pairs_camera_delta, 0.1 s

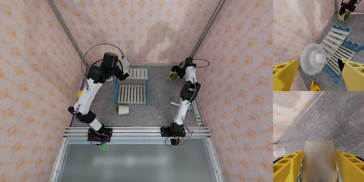R 380 -177 1107, -33 3 94, 79 55 26, 75. L -94 -158 751, 35 -32 88, 60 79 5, 92. Camera 985, -1 -50 -87

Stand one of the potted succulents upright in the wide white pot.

R: position x=-20 y=+0 z=-50 rotation rx=-0.3 ry=-7.0 rz=+7.3 grip=-11 | L: position x=+2 y=+16 z=-13 rotation rx=-2.7 ry=+0.8 rz=+2.9 grip=+1
